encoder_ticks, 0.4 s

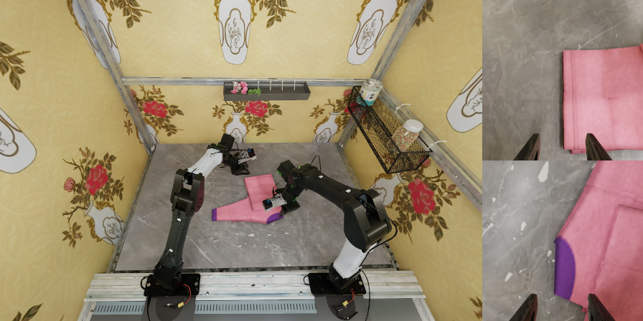R joints 27 101 75 -63 -20 -87, 263 -113 83, -15 31 -94, 92 39 -1, 44. L joints -21 139 121 -46 38 51, 492 18 77, 10 -69 -72, -99 -17 2, 40. Camera -122 50 877, 64 0 -77, -1 -100 0
2352,3199,2899,1336,1821,1061,44,1811,3634,3425,1521,2482,2629,40

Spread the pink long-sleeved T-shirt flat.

2358,3214,2810,1448,1824,1086,43,1786,3666,3376,1630,2462,2586,40
